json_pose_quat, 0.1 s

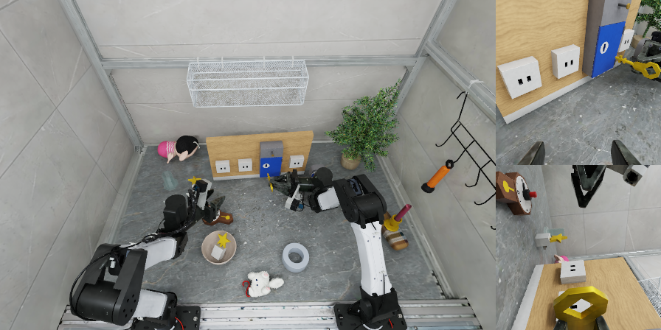R 423 -37 117, 4 100 7, 9 -7 99, 17. L 354 163 143, 77 -59 -23, -60 -80 5, 53. Camera -132 49 879, 65 0 -76, -1 -100 -1
{"right": {"position": [0.423, -0.037, 0.117], "rotation": [0.022, -0.045, -0.681, -0.731], "gripper": 0.017}, "left": {"position": [0.354, 0.163, 0.143], "rotation": [0.213, 0.750, -0.234, 0.581], "gripper": 0.053}}

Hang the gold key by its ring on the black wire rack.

{"right": {"position": [0.395, -0.062, 0.132], "rotation": [-0.020, -0.124, -0.672, -0.730], "gripper": 0.002}, "left": {"position": [0.355, 0.171, 0.130], "rotation": [0.194, 0.831, -0.084, 0.515], "gripper": 0.061}}
